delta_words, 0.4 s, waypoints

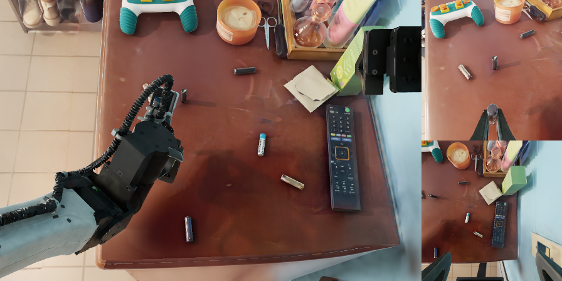R 260 415 281, 0 88 47, 100 -2 4, 94. L -36 654 295, 22 58 78, 95 4 -31, 10. Camera 732, 7 92 39, 100 -7 0

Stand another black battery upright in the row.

R right 0 L right 18 down 2 away 37 tipaway 15 ccw 11 tipright 5 close 10
